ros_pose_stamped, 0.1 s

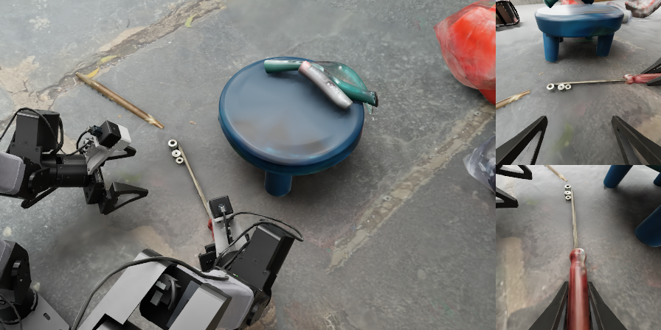R 298 -12 15, 38 66 -65, 87 -49 0, 26. L 289 198 48, 78 -43 -46, -48 -88 0, 92. Camera 13 -320 856, 43 38 -82, 66 -75 0
right_pose: {position: {x: 0.2982, y: -0.0125, z: 0.0145}, orientation: {x: -0.784, y: -0.455, z: -0.363, w: 0.213}}
right_gripper: {position: 0.0261}
left_pose: {position: {x: 0.2886, y: 0.1985, z: 0.0476}, orientation: {x: 0.829, y: -0.211, z: 0.502, w: 0.130}}
left_gripper: {position: 0.0920}

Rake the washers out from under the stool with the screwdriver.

right_pose: {position: {x: 0.2861, y: -0.0059, z: 0.0189}, orientation: {x: -0.788, y: -0.451, z: -0.354, w: 0.226}}
right_gripper: {position: 0.0000}
left_pose: {position: {x: 0.2886, y: 0.1985, z: 0.0476}, orientation: {x: 0.828, y: -0.211, z: 0.503, w: 0.129}}
